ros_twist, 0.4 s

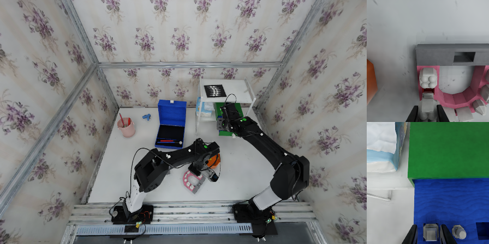R 412 -181 219, 67 -6 -74, -8 -100 0, 26. L 195 -28 59, -1 0 -100, -76 65 1, 19. Camera -119 65 882, 63 -2 -77, -1 -100 1

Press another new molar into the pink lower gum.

right_twist: {linear: {x: 0.000, y: 0.000, z: -0.001}, angular: {x: 0.00, y: 0.00, z: 0.00}}
right_gripper: {position: 0.025}
left_twist: {linear: {x: 0.001, y: -0.001, z: 0.000}, angular: {x: 0.00, y: 0.00, z: 0.00}}
left_gripper: {position: 0.014}
